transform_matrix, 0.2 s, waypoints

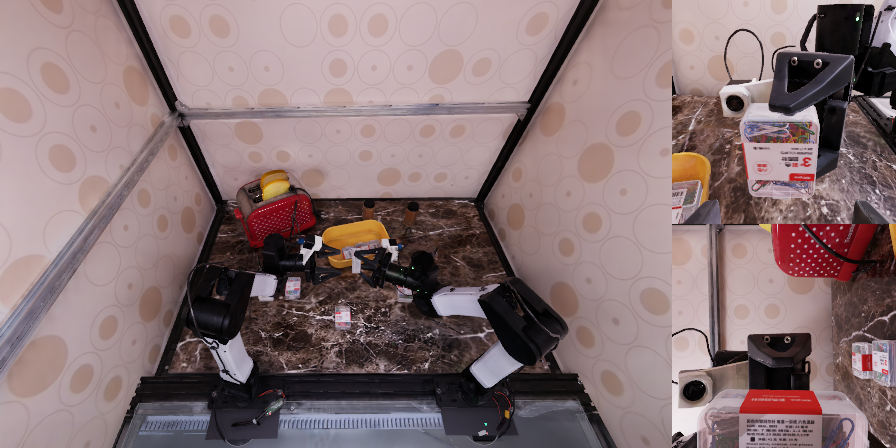R 306 -6 185, 41 91 -4, -4 -2 -100, 68. L 306 61 185, 1 -100 -1, -100 -1 3, 71. Camera -140 57 880, 65 0 -76, 0 -100 -1
right matrix: 0.913 -0.041 0.406 0.306 -0.407 -0.023 0.913 -0.006 -0.028 -0.999 -0.037 0.185; gripper: 0.068
left matrix: 0.031 -0.999 0.009 0.306 -0.006 -0.009 -1.000 0.061 1.000 0.031 -0.006 0.185; gripper: 0.071

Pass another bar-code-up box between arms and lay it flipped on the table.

right matrix: 0.910 -0.021 0.414 0.304 -0.414 -0.006 0.910 -0.008 -0.016 -1.000 -0.014 0.184; gripper: 0.027
left matrix: 0.032 -0.999 0.004 0.306 -0.004 -0.004 -1.000 0.060 0.999 0.032 -0.004 0.184; gripper: 0.072
